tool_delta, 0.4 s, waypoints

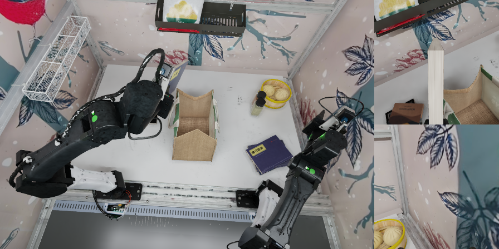R 506 558 351, 60 3 80, 80 0 -60, 50. L -54 459 386, 32 36 87, 88 23 -42, 8. Camera 889, 2 87 49, 100 -3 0

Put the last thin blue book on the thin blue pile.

R500500500500500500501 L554596520480513436492
